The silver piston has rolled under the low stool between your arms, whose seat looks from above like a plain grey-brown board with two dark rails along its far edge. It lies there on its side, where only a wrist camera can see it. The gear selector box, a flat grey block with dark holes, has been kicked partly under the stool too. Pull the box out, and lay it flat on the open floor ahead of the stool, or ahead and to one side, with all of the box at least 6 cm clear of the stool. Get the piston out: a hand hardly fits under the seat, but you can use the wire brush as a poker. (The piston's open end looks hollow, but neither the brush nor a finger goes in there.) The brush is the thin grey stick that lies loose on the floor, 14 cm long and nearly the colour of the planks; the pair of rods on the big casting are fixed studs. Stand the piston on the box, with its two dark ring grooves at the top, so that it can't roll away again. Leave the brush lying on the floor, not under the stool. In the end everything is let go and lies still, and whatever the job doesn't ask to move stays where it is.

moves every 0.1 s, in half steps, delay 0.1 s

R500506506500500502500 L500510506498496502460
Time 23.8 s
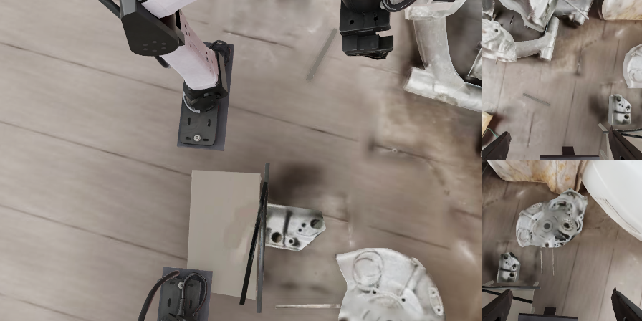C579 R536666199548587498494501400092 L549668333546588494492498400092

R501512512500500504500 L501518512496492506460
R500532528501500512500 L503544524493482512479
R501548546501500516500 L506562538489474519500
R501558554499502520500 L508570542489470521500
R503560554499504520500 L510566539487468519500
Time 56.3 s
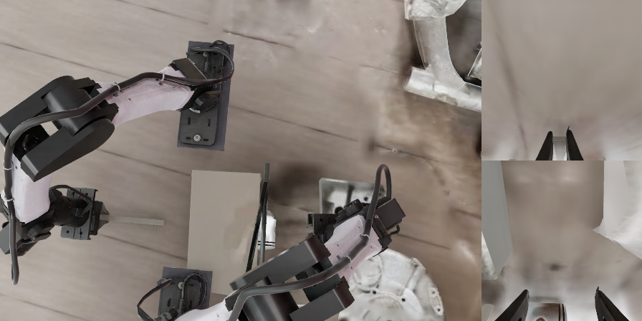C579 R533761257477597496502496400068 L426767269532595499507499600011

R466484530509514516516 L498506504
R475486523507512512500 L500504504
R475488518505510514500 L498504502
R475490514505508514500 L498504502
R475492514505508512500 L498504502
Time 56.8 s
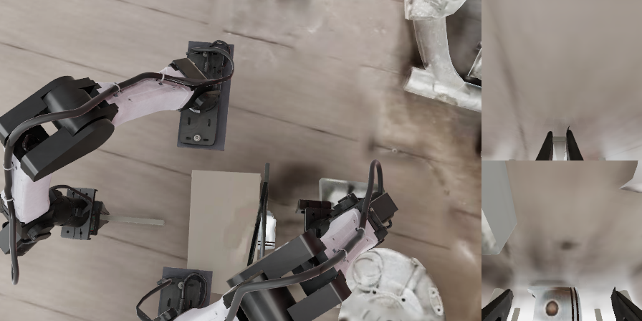C579 R527760260468595499497498400091 L425767269532595499507499600011

R477494511505508512500 L498504502
R473496510503508512500 L498504502
R476496505503506512500 L498504502
R476496505501506512500 L498504502
R474496506501506512500 L498504502
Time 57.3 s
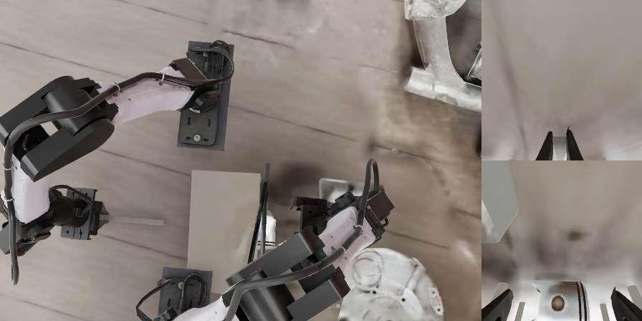C579 R524760261465594501495499400091 L425767269532595499507499600011

R478496505501504510500 L498504502
R484494505502504508500 L498504502
R488494503502504508500
R488494501500504506500
R490494501500504506500
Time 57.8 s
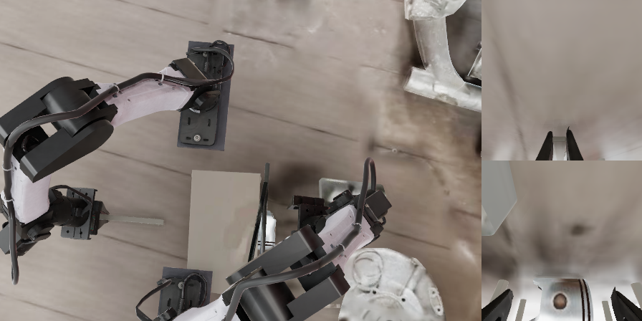C579 R523760262463593501494499400091 L425768269532595500507498600011

R490494501500504506500
R490494501500504506500
R490494501500504506500
R490494501500504506500
R492494500500502506500
R492494500500502506500
R496496502
R496496504
R498496504
R498498504
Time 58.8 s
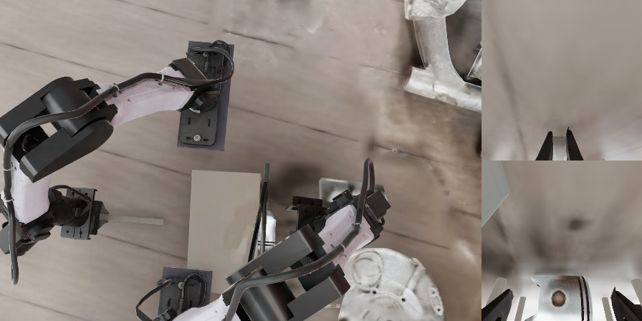C579 R522760262461592501494499400091 L425768269532595500507498600011

hold
hold
hold
hold
hold
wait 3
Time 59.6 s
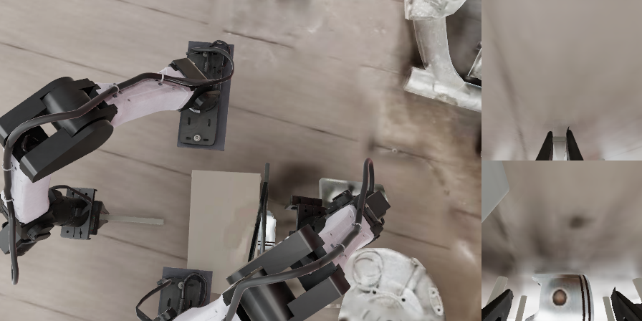C579 R521760262460592502493499400091 L425768269532595500507498600011

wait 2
R494498504502502500500
R486500507502502502500
R474500508500502504500
R466502506500502506500
R472500504
R478498501502504504500
R482498501
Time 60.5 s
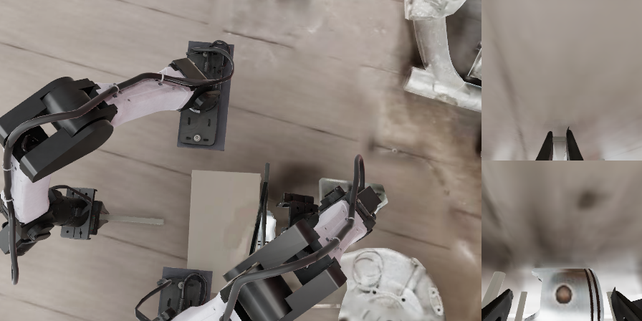C579 R516760263456590501492498400091 L425768269532595500507498600011

R482498503
R484496505504502500500
R486494507
R488492505504504500500
R490492505
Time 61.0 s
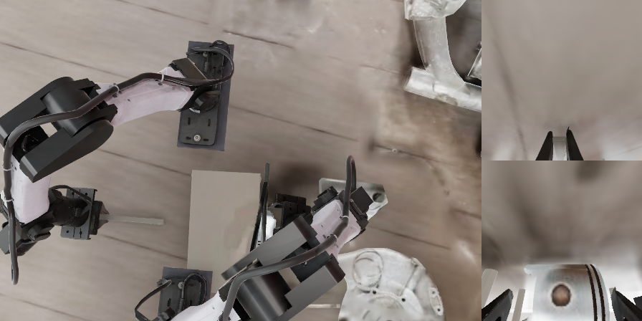C579 R512761263453588501491497400091 L425768269532595500507498600011

R498490506506502496500
R502490506506502494500
R504490506506500494494
R506490506506500494494
R506488506506500494488
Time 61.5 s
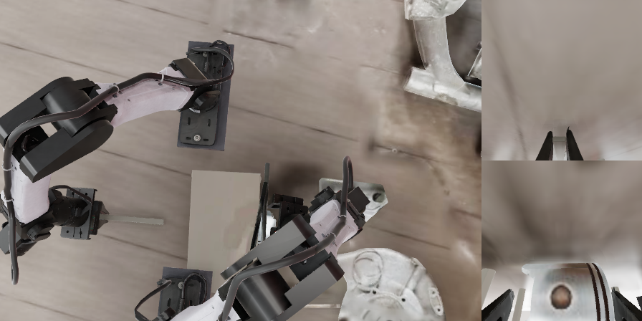C579 R511761263452588502490497401086 L425768269532595500507498600011

R506488504506500494488
R506488504506500494488
R506488506506500494488
R506488504506500494494
R506488506506500494494
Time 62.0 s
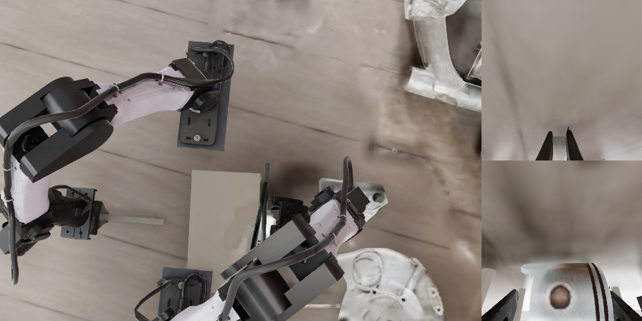C579 R511761263452588502490497401081 L425768269532595500507498600011

R506488506506500494494
R506488506506500494504
R506488504506500494500
R506488504506500494500
R506490504504500494500
R506490504504500496500
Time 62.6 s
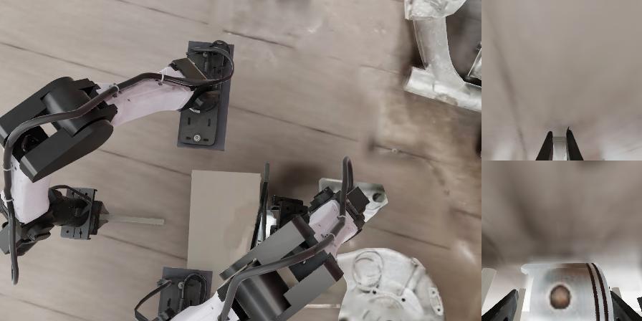C579 R511761263453588502490497401081 L425768269532595500507498600011

R506490504504500496500
R506490504504500496500
R506490504504500496500
R506490504504500496500
R506490504504500496500
R504492504
R500496502
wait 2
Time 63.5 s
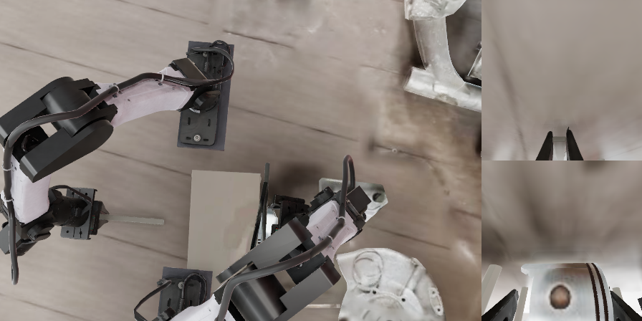C579 R511760264454589504490499401081 L425768269532595500507498600011

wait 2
R510496497500500492500 L500502500
R522494497499498484500
R542486494496496470500 L502502500
R557484487494496458500 L502504502
R567484480491496456500 L502504502
R571484474490496459500 L502504502
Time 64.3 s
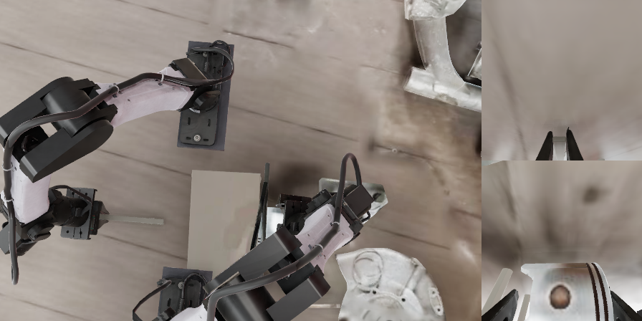C579 R518757264469595505492503400081 L425768269532595500507498600011

R572490468488494467500 L502504502500500500540
R574492466490494473500 L502504502500500500540
R562504466491494481500 L502502502500500500522
R553512475495494482500
R535516484495494486500 L502490502
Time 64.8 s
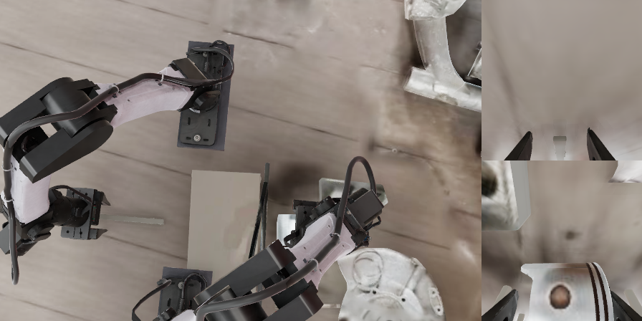C579 R528756261487599502494502400081 L425768269532595500507498600050

R521522485496496492500 L502478500
R509520481492496498500 L500450498
R505518480492498500500 L496422496
R505516482492498500514 L483404485494500506500
R505516482492498500512 L472396474489500513500
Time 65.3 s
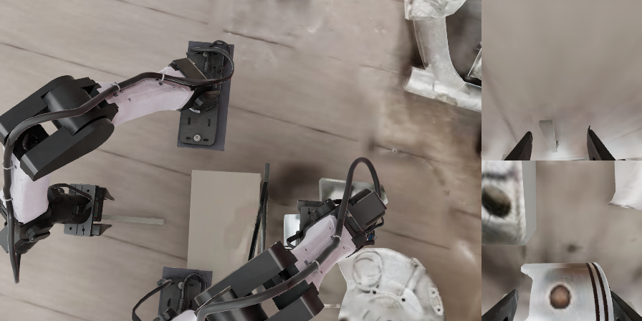C579 R530757261490599503496503400082 L428764272536593504507494600050

R505516482492498500508 L475416477491500511500
R505516482492498500500 L483436483492500508500
R505506482492498500500 L487456487494500506500
R505494482492496498500 L489466491494500506500
R505468484494492494500 L487468489494500508500
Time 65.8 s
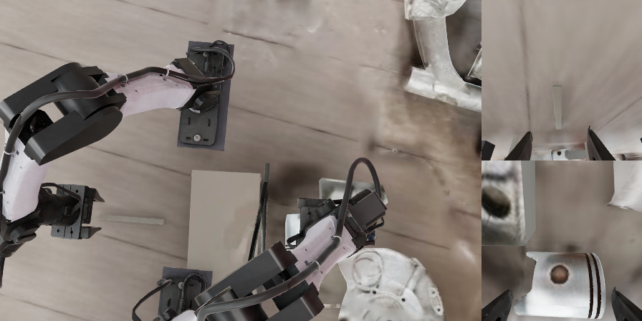C579 R531757261490599503497502400091 L426754270534594502507495600050

R507442488495486490500 L489468489494500508500
R512438491501474482500 L489468489492500508500
R514450493503464476500 L489468489492500508500
R507472488501456476500 L489470489494500506500
R501486486501452476500 L489470491494500506500
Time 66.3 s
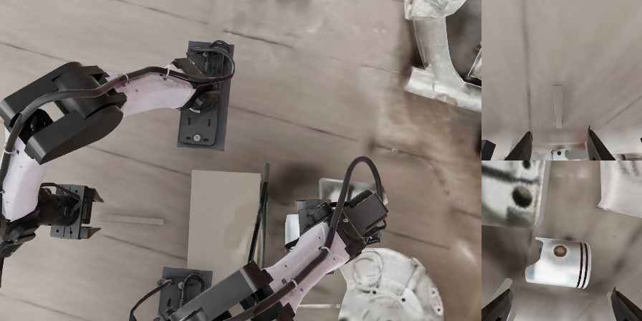C579 R531747259498600504508504400091 L425754270534594502507496600050

R499490488501450476500 L489472491494500506500
R497490490501448476500 L489472491494500506500
R500492492502448474500 L489472491494500506500
R498494494505448476500 L489472491494500506500
R496496492505448478500 L489472491494500506500
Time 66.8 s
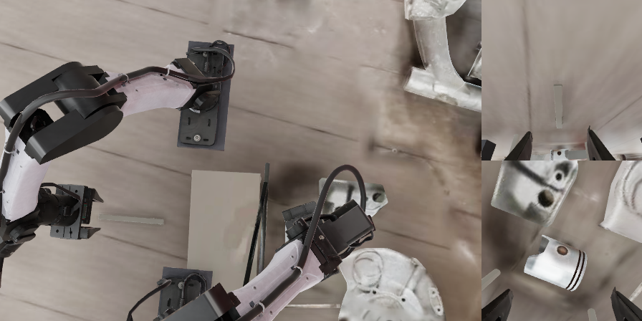C579 R531744258515598513540506408091 L425754269534594502507496600050

R498498492507448480500 L491474490494500506500
R496500494511448479500 L494482492496500504500
R496500496515448481500 L498492496
R492502498517448485500
R492502500519448485500
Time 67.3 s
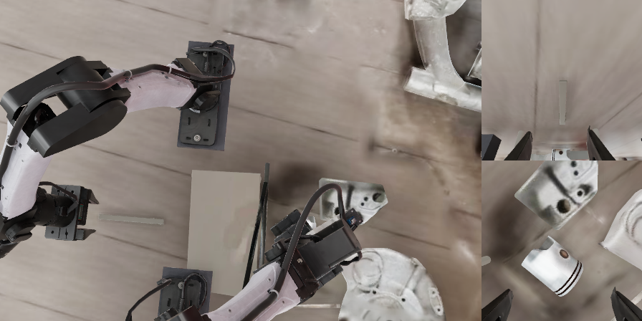C579 R532743257525593527565504425091 L424750268531595499507498600050

R490502503521446485500
R488502505521446487500
R488502509523446487500
R489502511525446484500
R487502511527444486500
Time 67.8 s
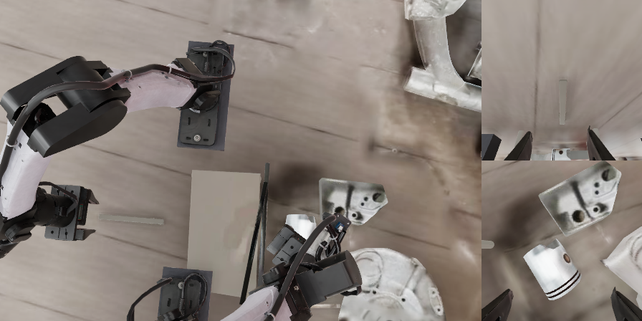C579 R532743256525585546584505447091 L424750268531595499507498600050

R483506509527444488500
R483512511529444488500
R481512511529444486500
R481516513527448488500
R485514513527454490500
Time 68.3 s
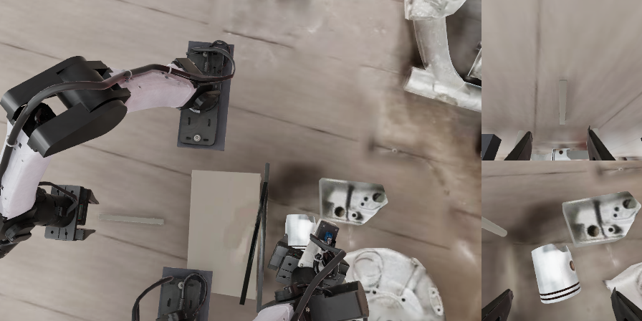C579 R530745256514576564597504475091 L424750268531595499507498600050

R491512513525460490500
R501508512523468491500
R505506512519474491500
R505506510516480495500
R504502508512486497500
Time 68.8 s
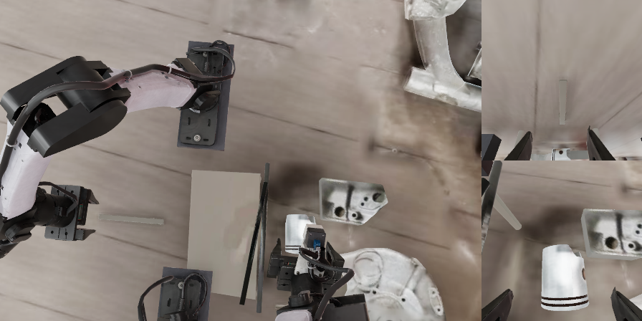C579 R528748257504569573600502492091 L424750268531595499507498600050

R506498508510492499500
R506498506508496500500
R506500504506498502500
R504500504504498504500
R504502502504498504500
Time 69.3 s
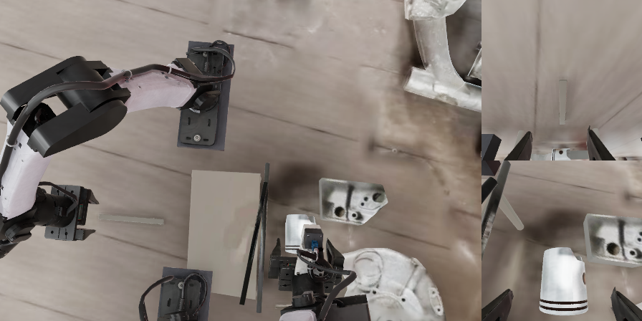C579 R528748257503567574600500497091 L424750268531595499507498600050

R506500504
R506500504
R506502504504500504500
R506502504504500504500
R504502502504500504500
R504502502504500506500
R504502502504500506500
R504502504504500504500
R506502504504500504500
R504502502504500506500
R504502502504500506500
R506502504504500504500
R506502504504500504500
R504502502504500504500
R504502502504500506500
R504502502504500506500
R504502504504500504500
R506502504504500504500
R504502502504500506500
R504510506504500506500
R507518510504498504500
R507534514504498506500
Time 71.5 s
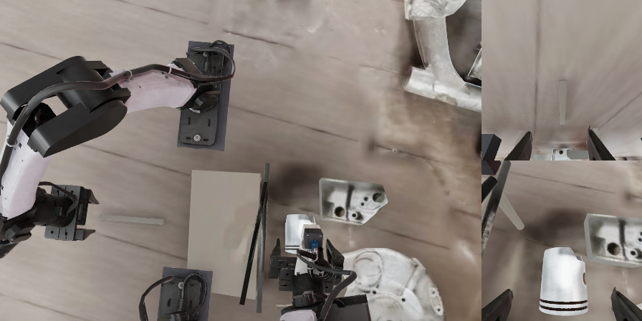C579 R528748257502567574600500497091 L424750268531595499507498600050

R509544517504498504500
R505534516504498506500
R499532512504498508500
R503532510504500506500
R501528510504500506500
